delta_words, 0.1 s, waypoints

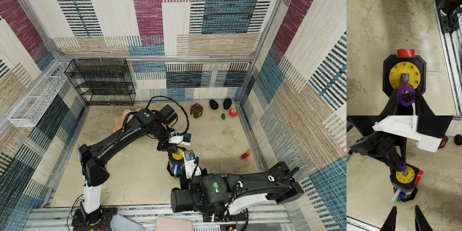R 47 634 254, -24 56 79, 96 2 28, 25. L -3 679 362, 45 89 -10, -19 -2 -98, 21. Camera 893, -1 77 64, 100 1 0

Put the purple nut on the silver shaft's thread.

R right 0 tipaway 0 open 1 L right 11 up 7 near 2 tipaway 1 cw 1 tipright 4 close 11
